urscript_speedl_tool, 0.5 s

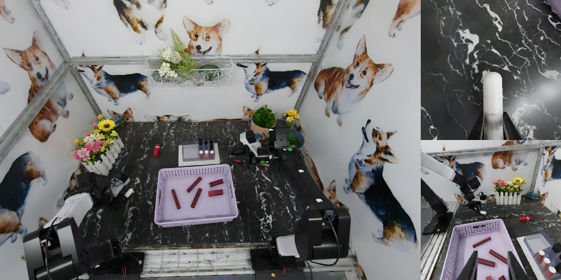R 73 598 417, -99 16 5, 6 5 100, 32. L -384 841 363, 26 87 42, 87 -2 -49, 19. Camera 889, 0 77 64, 100 0 0

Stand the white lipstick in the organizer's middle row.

speedl(in_tool([0.000, 0.000, 0.000, 0.00, 0.00, 0.00]), a=5) # right
rq_move(167) # right
speedl(in_tool([-0.007, 0.000, 0.033, 0.00, 0.00, 0.00]), a=5) # left
rq_move(237) # left
